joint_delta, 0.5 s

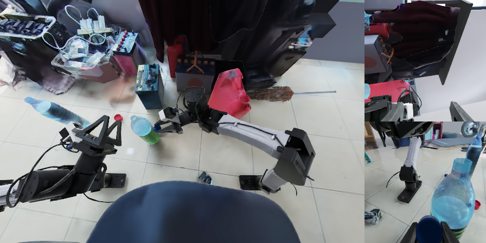R joints 52 112 84 10 -56 -19, 213 99 258, -32 93 -17, 94 33 4, 29. L joints -80 38 36 21 -56 -72, 181 209 398, 91 -37 18, -19 1 98, 57. Camera 51 -4 725, 38 1 -92, 1 -100 -1

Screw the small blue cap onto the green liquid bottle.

R507569622816514748494 L500500499503500500499
